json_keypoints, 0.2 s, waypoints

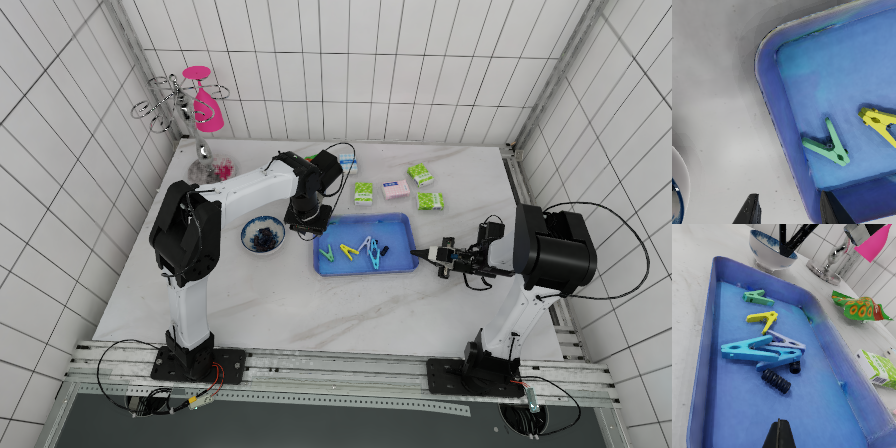R 285 -193 52, 26 95 -18, 88 -15 46, 0. L 314 73 90, 9 -5 -99, -19 -98 3, 35. Camera -176 -15 833, 57 3 -82, 5 -100 -1
{"right": {"points": [253.3, -306.6, 73.5, 276.0, -191.4, 47.2, 293.5, -194.5, 56.3]}, "left": {"points": [303.1, 78.4, 209.6, 308.4, 45.5, 91.1, 319.0, 99.7, 89.4]}}

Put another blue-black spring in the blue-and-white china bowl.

{"right": {"points": [252.1, -305.8, 68.4, 275.5, -192.2, 36.0, 293.2, -195.1, 44.8]}, "left": {"points": [304.9, 19.4, 202.3, 311.1, -13.2, 84.1, 324.9, 36.6, 82.4]}}
